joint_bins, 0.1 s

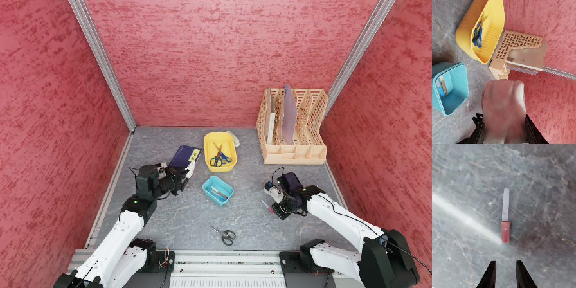R joints 21 67 36 -46 -3 -15, 192 -224 58, 18 12 -98, 59 -80 1, 21. L joints -12 50 29 -1 31 -89, 280 160 217, 67 -67 -32, 35 -8 93, 37. Camera -125 58 885, 64 -1 -77, 0 -100 2

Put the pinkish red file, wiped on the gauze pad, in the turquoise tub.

129 128 128 128 128 128 54 128 128 128 128 128 128 0
